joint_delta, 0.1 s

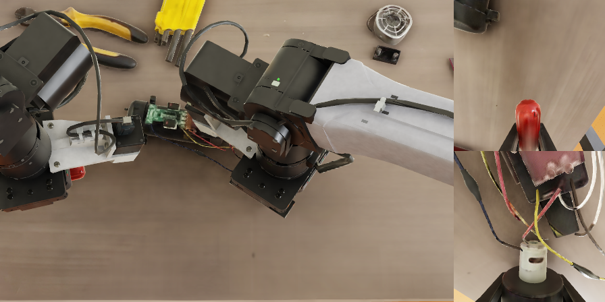R joints 59 133 109 -67 1 3, 228 -17 28, -1 -1 -100, 83 -56 0, 53. L joints -38 92 60 -56 1 40, 221 233 66, 2 -3 -100, -98 -22 -1, 19. Camera -8 27 869, 30 2 -95, 0 -100 -2

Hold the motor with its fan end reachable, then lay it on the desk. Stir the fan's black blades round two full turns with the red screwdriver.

R513487518450463698459 L527409518492599520481
